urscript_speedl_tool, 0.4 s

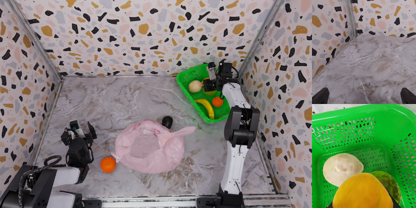R 307 822 695, -15 76 63, 97 -1 24, 56. L -356 802 408, -39 18 90, 92 9 38, 94. Camera 924, 1 83 56, 100 -1 0

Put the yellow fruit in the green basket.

speedl(in_tool([-0.007, 0.051, 0.096, 0.00, 0.01, 0.00]), a=5) # right
rq_move(212) # right
speedl(in_tool([0.000, 0.000, 0.000, 0.00, 0.00, 0.00]), a=5) # left
rq_move(0) # left
